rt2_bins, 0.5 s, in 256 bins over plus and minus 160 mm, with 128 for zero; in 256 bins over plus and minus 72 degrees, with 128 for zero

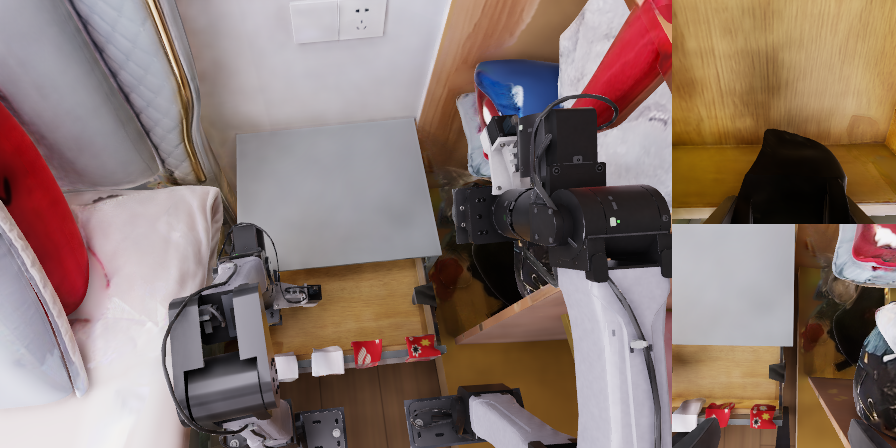R 269 -165 310, 46 1 -89, 1 -100 -1, 74. L 245 192 -36, -1 2 -100, -100 0 1, 55. Camera 44 54 844, 39 -2 -92, -10 -99 -2

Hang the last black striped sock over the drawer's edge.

0 128 128 128 128 128 128 46 128 128 128 128 128 128 113
